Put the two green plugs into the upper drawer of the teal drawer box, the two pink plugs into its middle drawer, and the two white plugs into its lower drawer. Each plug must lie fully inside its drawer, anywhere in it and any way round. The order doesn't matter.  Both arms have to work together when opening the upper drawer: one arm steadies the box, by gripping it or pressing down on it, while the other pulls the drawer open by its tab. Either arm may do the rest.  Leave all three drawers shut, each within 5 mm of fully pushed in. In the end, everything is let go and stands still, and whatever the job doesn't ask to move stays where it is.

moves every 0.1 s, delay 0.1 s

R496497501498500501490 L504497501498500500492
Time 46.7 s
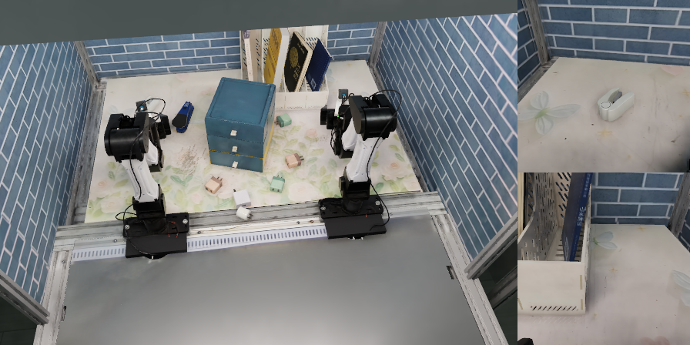C552 R569760526507520598599491495094 L400758510471518594596501529094

R492494501496499502490 L509493502496500499492
R485487502494499504485 L515485504493499498487
R479483503492499506490 L520478507492498498491
R474483501486499508485 L523477506487497497487
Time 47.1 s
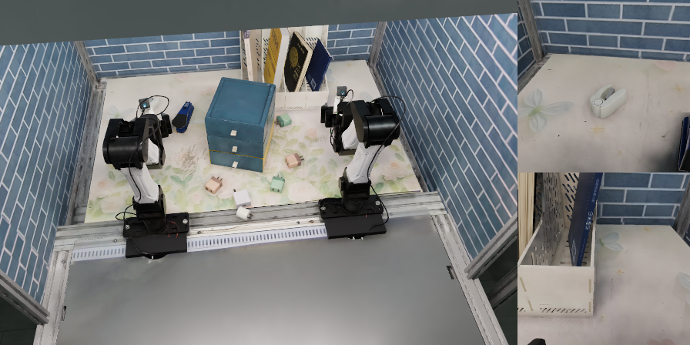C552 R564755527503521598600494499075 L405753512474521594596501526078

R473487496481500508490 L523483502481496497492
R471487491476501509485 L524485496476496496488
R470489486473501509490 L524484491473496497491
R469487480470502509485 L526483483471496497487
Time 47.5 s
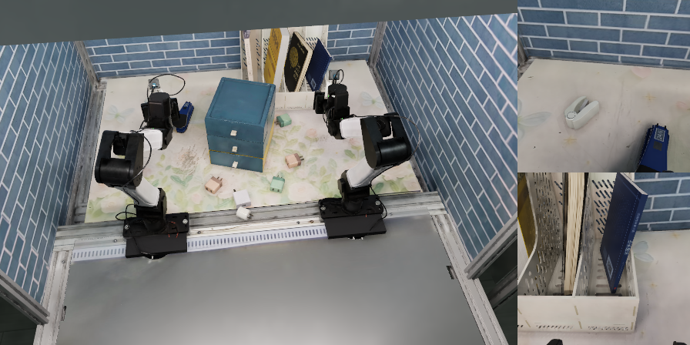C552 R552743528495532595600504504057 L416741515477534591597500524063

R469485475468503508490 L528481477471496497491
R466479469467504507485 L533478465471497498487
R466475465467506506490 L536475457472497498491
R464479462466508505485 L541478448475498500487
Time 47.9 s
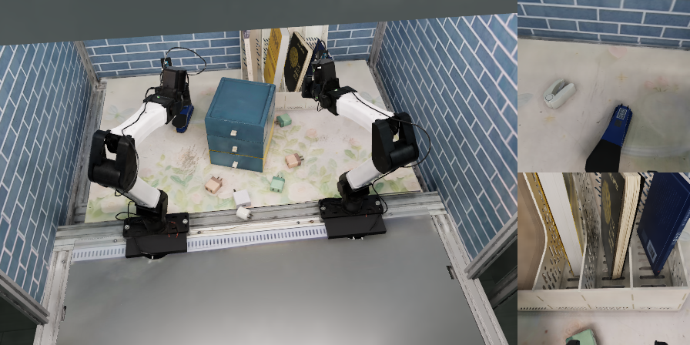C552 R536728524487552584598517505038 L432727511483553583598500520046

R463485459465510503490 L542482442478498501492
R458496461466513504487 L541490435484501502494
R454502465468516504492 L539493434490502503500
R453507466469515506500 L535502432497506503500
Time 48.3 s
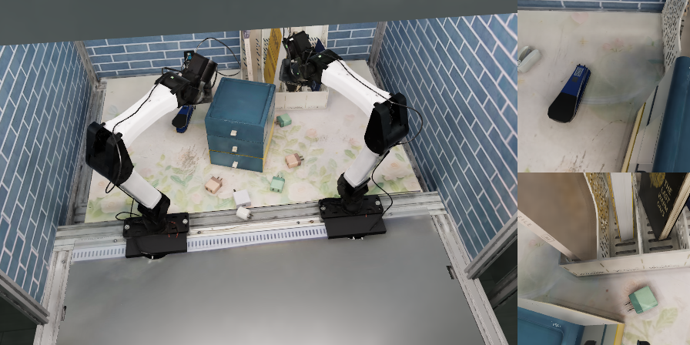C552 R513719515482575564596527495021 L456720490495567575600500507037

R452506467469514507500 L534505433502509502500
R461501462468510508500 L529514440508511501500
R467495457466506510500 L525523448512511500500
R481503456467503507500 L519528463514509500500
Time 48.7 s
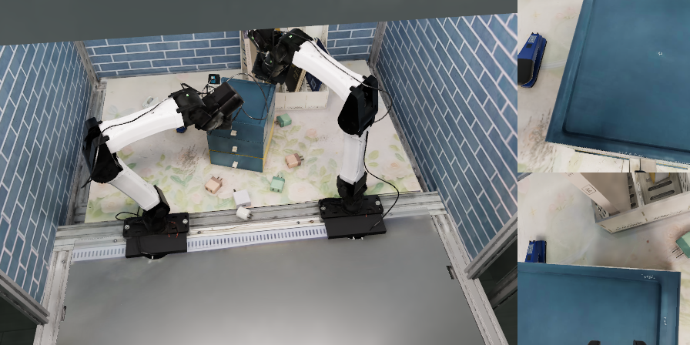C552 R497717510477585547592535481021 L468726470508565575599502488037

R490511456469501504500 L520525476516507497500
R498526464476500499500 L516515489515503494500
R500533473482500497500 L512507495514501493500
R502530482489500497500 L506496501511498493500
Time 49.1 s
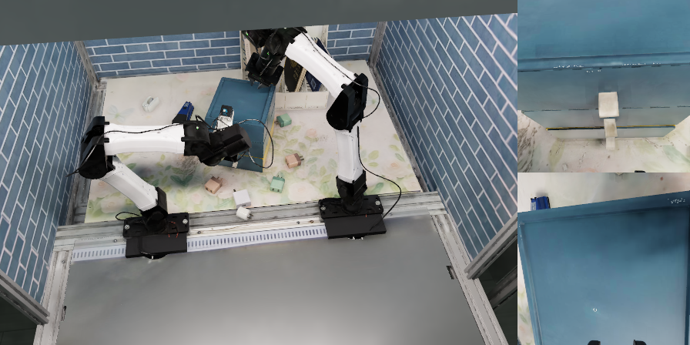C552 R494721501473593526590534473021 L474738462516558580597505477037

R502521488494500498500 L502491504509497494500
R500509493 L499489506507497496500
R500502495 L496491505506497498500
R501500495 L495493504505497499500
